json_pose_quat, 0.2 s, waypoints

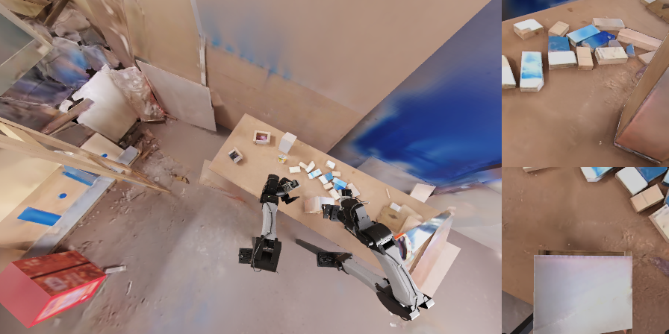R 280 -120 278, 45 2 -89, -5 -100 -5, 92. L 378 32 162, 22 -88 -42, -94 -31 16, 91. Camera 215 279 1058, 31 1 -95, 4 -100 1
{"right": {"position": [0.280, -0.120, 0.278], "rotation": [0.019, -0.972, 0.032, -0.231], "gripper": 0.092}, "left": {"position": [0.378, 0.032, 0.162], "rotation": [0.369, 0.707, -0.459, 0.392], "gripper": 0.091}}

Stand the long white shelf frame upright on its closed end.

{"right": {"position": [0.273, -0.119, 0.302], "rotation": [0.016, -0.969, 0.034, -0.244]}, "left": {"position": [0.378, 0.032, 0.163], "rotation": [0.373, 0.703, -0.462, 0.391], "gripper": 0.092}}
